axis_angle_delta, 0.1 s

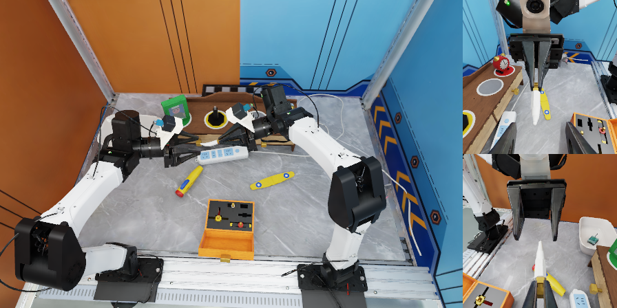R 317 27 269, -22 94 -25, 97 22 0, 7. L 293 103 274, 23 -95 -21, -97 -23 -1, 49. Camera -134 -26 905, 54 4 -84, 4 -100 -2

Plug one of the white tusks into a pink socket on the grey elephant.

right position: 0.0 0.0 0.0; rotation: -0.12 -0.65 0.75 0.1; gripper: 0.0
left position: 0.7 -1.6 -0.6; rotation: 0.29 0.73 0.63 2.1; gripper: 5.0
